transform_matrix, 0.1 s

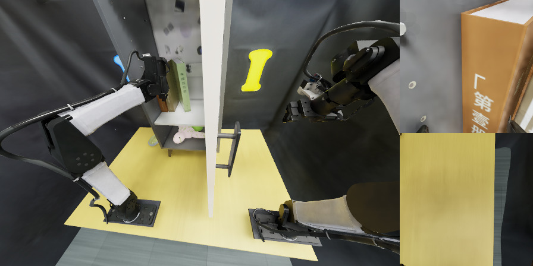R 278 -355 439, 49 0 -87, 1 -100 1, 92. L 472 268 529, 82 55 -15, 56 -83 2, 56. Camera -98 -32 707, 73 11 -67, 9 -99 -6
right matrix: 0.872 0.014 0.490 0.278 0.018 -1.000 -0.003 -0.355 0.489 0.011 -0.872 0.439; gripper: 0.092
left matrix: 0.110 0.556 0.824 0.472 0.099 -0.831 0.548 0.268 0.989 0.021 -0.147 0.529; gripper: 0.056

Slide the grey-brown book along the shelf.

right matrix: 0.871 0.014 0.491 0.278 0.017 -1.000 -0.003 -0.355 0.491 0.011 -0.871 0.439
left matrix: 0.106 0.311 0.945 0.480 0.036 -0.951 0.309 0.239 0.994 0.001 -0.112 0.534; gripper: 0.036
